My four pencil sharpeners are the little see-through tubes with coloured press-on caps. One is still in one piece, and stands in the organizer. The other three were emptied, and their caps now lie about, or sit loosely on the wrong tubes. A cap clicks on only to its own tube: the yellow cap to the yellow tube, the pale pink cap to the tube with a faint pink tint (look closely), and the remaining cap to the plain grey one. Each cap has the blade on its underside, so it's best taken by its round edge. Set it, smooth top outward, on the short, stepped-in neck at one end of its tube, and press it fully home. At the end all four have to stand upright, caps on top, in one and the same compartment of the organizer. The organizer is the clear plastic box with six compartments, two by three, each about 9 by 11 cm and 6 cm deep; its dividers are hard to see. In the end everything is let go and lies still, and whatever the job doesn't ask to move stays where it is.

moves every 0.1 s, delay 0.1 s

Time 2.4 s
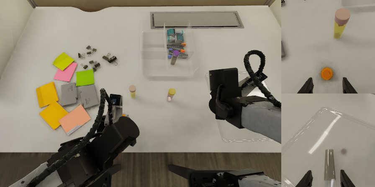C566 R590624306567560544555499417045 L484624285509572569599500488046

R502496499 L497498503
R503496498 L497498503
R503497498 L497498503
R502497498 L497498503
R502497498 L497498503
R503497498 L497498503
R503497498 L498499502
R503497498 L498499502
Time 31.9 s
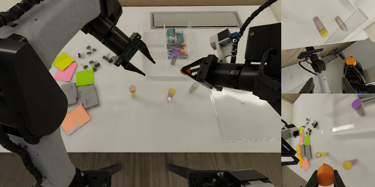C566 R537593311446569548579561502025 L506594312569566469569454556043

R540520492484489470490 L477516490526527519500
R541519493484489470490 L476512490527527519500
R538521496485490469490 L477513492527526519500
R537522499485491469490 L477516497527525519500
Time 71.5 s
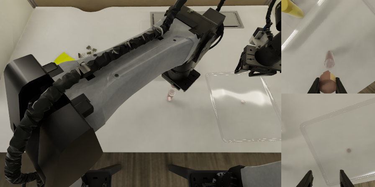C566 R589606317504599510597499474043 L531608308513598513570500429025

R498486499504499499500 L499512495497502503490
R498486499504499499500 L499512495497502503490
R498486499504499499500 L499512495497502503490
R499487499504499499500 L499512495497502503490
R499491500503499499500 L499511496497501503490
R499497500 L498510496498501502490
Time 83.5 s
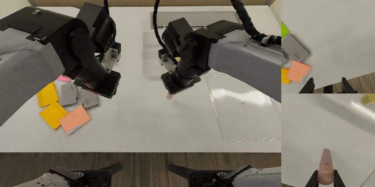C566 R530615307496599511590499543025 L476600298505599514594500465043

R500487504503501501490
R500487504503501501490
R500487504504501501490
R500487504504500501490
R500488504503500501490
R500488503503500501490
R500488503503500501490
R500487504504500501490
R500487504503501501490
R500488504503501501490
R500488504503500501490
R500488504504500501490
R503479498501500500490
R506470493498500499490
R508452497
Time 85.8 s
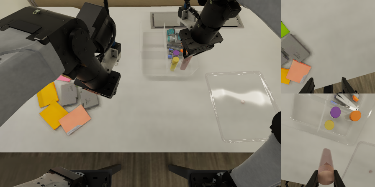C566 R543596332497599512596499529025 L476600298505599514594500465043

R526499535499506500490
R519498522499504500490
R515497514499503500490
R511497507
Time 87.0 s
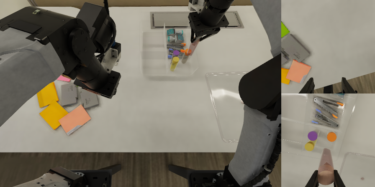C566 R550596345498599513597499523025 L476600298505599514594500465043

R504498500
R504498500
R504498500
R504498500
R504498500
R504498500
R504498500
R505498500
R504505504504500500490
R503513508506500501490
R503519507506500501490
R503511510510500501490
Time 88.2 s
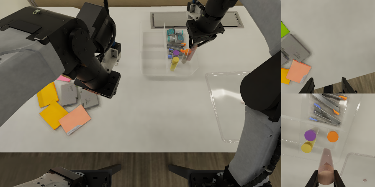C566 R550606344499600508597500523025 L476600298505599514594500465043

R503506511512500501490
R503506511511500501490
R503507511510500501490
R504506509508501501490
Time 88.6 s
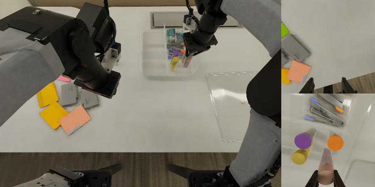C566 R550616344498599510597499523025 L476600298505599514594500465043

R504503507507500501490
R504496507507500501490
R504493506507500501490
R504493504506501501490
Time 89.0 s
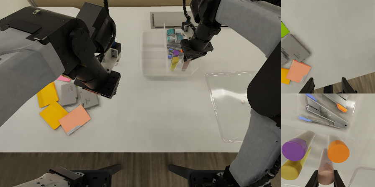C566 R550621344498599511597499523025 L476600298505599514594500465043

R504496503504501501490
R504499503503501500490
R505498503
R505501502
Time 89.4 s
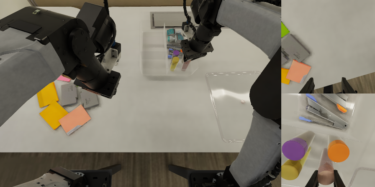C566 R550621343498599513597499523025 L476600298505599514594500465043

R505504501501501500490
R505503500
R505502500
R505502500
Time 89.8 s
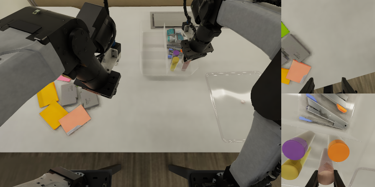C566 R550621343498599513597499523025 L476600298505599514594500465043

R505502500
R505502500
R505502500
R505502500
R505502500
R504502500
R504502501
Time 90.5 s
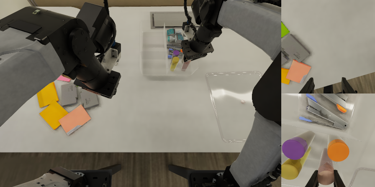C566 R550621343497599514597500523025 L476600298505599514594500465043

R503502500
R503502500
R503502500
R503502500
R503502500
R503502500
R503502500
R503502500
R503502500
R503502500
R503502500500500499520
R503502500500500499520
R503502500500500499517
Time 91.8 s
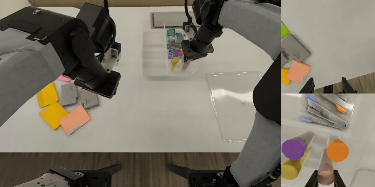C566 R551622343497599513598500522043 L476600298505599514594500465043

R501497502
R499495503
R499496502
R499488497498499499500
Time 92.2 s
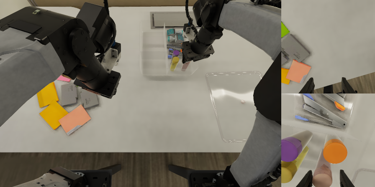C566 R551622343497599514598500522043 L476600298505599514594500465043

R500480493496499499500
R500466493496499499500
R500456494497499499500
R502449487
R504446478498499499500
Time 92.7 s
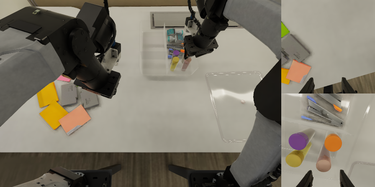C566 R551612343497599513598500522043 L476600298505599514594500465043

R508451462499499499500
R510448452502499499500
R510450451504499500500
R509456457504499500500
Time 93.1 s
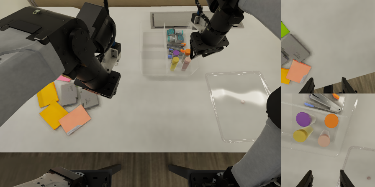C566 R554602331497599511598500522043 L476600298505599514594500465043

R506470469503499500500
R503480476
R501485483
R501484487
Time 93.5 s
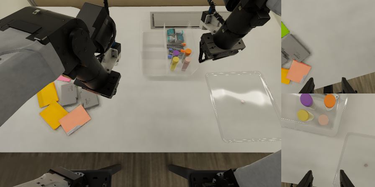C566 R556597324497599512598500521043 L476600298505599514594500465043

R500483492
R500483495503499500500
R499484496503499500500
R499484496503499500500
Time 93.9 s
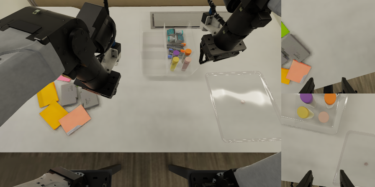C566 R556597323497599512598500522043 L476600298505599514594500465043

R500484496503499499500
R500484496503499499500
R499484496503499500500
R499484496503499500500
R499484496503499500500
R499484496503499500500
R499484496503499500500
R499484496503499500500
R499485496503499500500
R499488498
R500492500
R500496502
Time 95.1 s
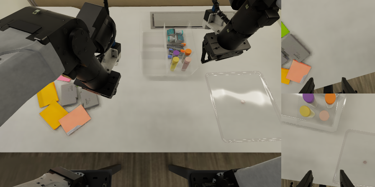C566 R556594322497599513598500522043 L476600298505599514594500465043

R499497502
R499496503
R499496503
R499497503
R499497502
R499497502
R499497502
R499497502
R499497502
R499497502
R500498502
hold
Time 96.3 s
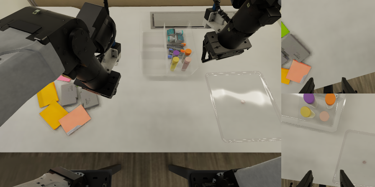C566 R556593322497599514598500522043 L476600298505599514594500465043

hold
hold
hold
hold
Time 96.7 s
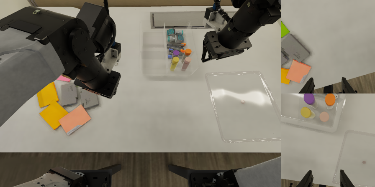C566 R556593322497599514598500522043 L476600298505599514594500465043

hold
hold
hold
hold
